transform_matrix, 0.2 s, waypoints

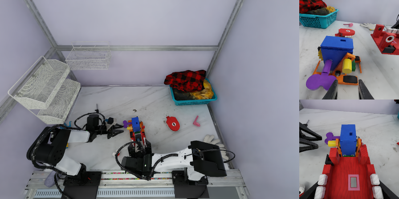R 167 -13 128, 87 17 -46, 19 -98 0, 80. L 265 104 102, 17 -95 -26, -98 -19 7, 30. Camera -105 -70 883, 62 -1 -79, -1 -100 1
right matrix: 0.455 0.194 0.869 0.167 0.094 -0.981 0.170 -0.013 0.886 0.004 -0.464 0.128; gripper: 0.080
left matrix: 0.115 -0.979 0.169 0.265 -0.243 -0.192 -0.951 0.104 0.963 0.068 -0.260 0.102; gripper: 0.030

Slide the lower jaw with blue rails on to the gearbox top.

right matrix: 0.463 0.198 0.864 0.167 0.092 -0.980 0.175 -0.013 0.882 -0.002 -0.472 0.128; gripper: 0.038
left matrix: 0.115 -0.979 0.170 0.265 -0.253 -0.194 -0.948 0.104 0.961 0.066 -0.270 0.102; gripper: 0.031
